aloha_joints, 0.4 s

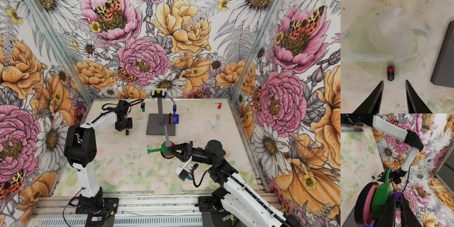R joints 31 42 26 13 -45 -88, 165 -67 276, 25 97 -3, 6 1 100, 11. L joints -13 114 86 -46 -5 -21, 432 219 68, 30 2 -95, 14 -99 2, 44. Camera -140 -58 887, 64 -1 -77, -1 -100 0
[-0.220, 1.993, 1.508, -0.807, -0.090, -0.360, 0.46, 0.546, 0.731, 0.461, 0.219, -0.778, -1.542, 0.12]

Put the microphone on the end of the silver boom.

[-0.219, 1.987, 1.504, -0.870, -0.097, -0.358, 0.48, 0.550, 0.728, 0.458, 0.209, -0.771, -1.541, 0.00]
